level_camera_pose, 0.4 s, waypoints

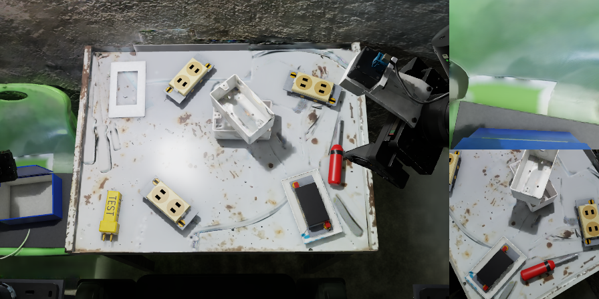R 164 569 219, -51 82 28, 48 0 87, 95. L -551 1069 335, -7 84 53, 99 0 14, 12. Camera 1504, -3 95 31, 100 3 0
R541642305449582528548500587095 L362767334493584553599500514012

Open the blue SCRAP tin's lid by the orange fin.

L362767334492584554599500514034
